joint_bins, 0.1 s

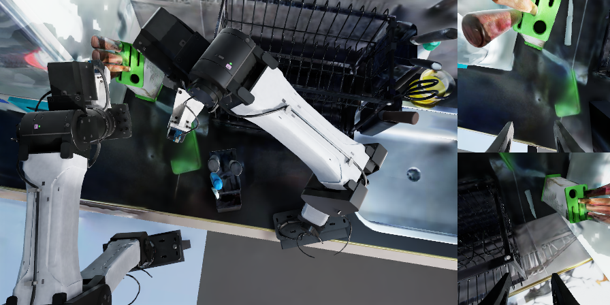R joints 47 102 125 -85 20 -109, 307 14 331, 56 10 -82, 38 85 36, 44. L joints -7 73 77 -68 -1 -2, 287 196 237, 44 -4 -90, -9 -100 0, 45. Camera -2 4 837, 27 -6 -96, -18 -98 1

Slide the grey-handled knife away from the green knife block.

126 126 129 127 128 126 119 125 131 124 137 126 126 118
